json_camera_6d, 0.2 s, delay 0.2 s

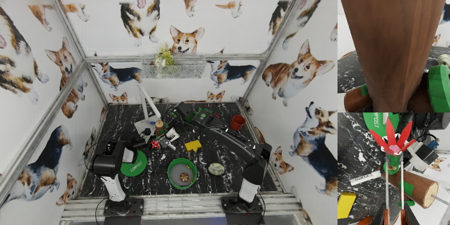R 3 103 746, -51 32 80, -61 -79 -8, 24. L -52 153 877, 92 -25 30, 38 69 -61, 50. Camera 893, -1 -66 -75
{"right": {"position": [0.003, 0.103, 0.746], "rotation": [-0.608, 0.529, -0.592, -0.611, -0.788, -0.076], "gripper": 0.024}, "left": {"position": [-0.052, 0.153, 0.877], "rotation": [0.057, -0.678, -0.732, 0.382, 0.693, -0.612], "gripper": 0.050}}

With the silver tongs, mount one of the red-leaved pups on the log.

{"right": {"position": [0.003, 0.107, 0.765], "rotation": [-0.609, 0.527, -0.592, -0.617, -0.784, -0.063], "gripper": 0.014}, "left": {"position": [-0.052, 0.153, 0.877], "rotation": [0.056, -0.679, -0.732, 0.380, 0.692, -0.613], "gripper": 0.039}}
